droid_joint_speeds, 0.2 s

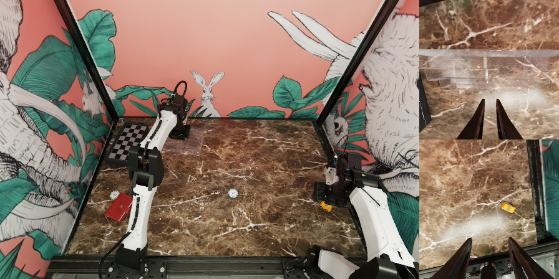R joints -14 63 53 -65 0 -1, 209 -359 141, 26 -7 -96, -25 -97 1, 60. L joints -12 142 139 -72 -1 -2, 527 190 95, 25 -4 -97, -17 -99 -1, 19. Camera -124 67 878, 64 -1 -77, 0 -100 2

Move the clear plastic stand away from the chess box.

[0.00, 0.00, 0.00, 0.00, 0.00, 0.00, 0.36, 0.00, 0.01, 0.00, 0.01, 0.00, 0.00, 0.80]
